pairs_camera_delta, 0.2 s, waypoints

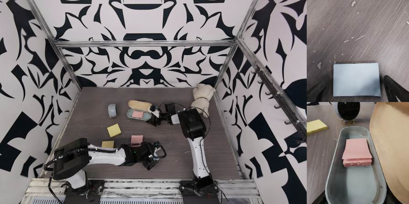R -31 112 1048, -89 8 44, 23 -76 61, 74. L -11 327 866, 45 28 85, 56 65 -51, 89. Camera 901, 0 -62 -78

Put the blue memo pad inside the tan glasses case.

R: position x=+0 y=+0 z=+0 rotation rx=+0.0 ry=+0.1 rz=+0.0 grip=-40 | L: position x=+1 y=+7 z=+10 rotation rx=+0.1 ry=+0.6 rz=-0.9 grip=+1
